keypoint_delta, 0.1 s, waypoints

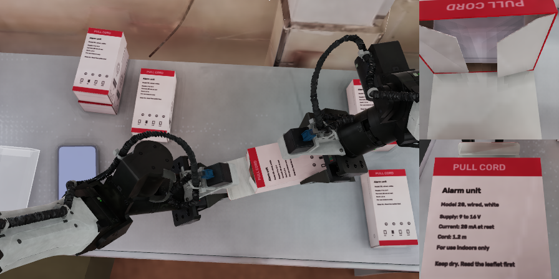R 150 687 198, -62 78 -13, -21 0 98, 65. L 23 733 164, 83 52 19, 20 4 -98, 26. Camera 801, 0 95 32, 100 0 0

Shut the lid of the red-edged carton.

R500500500500500505501500496 L519458508504492496504489505
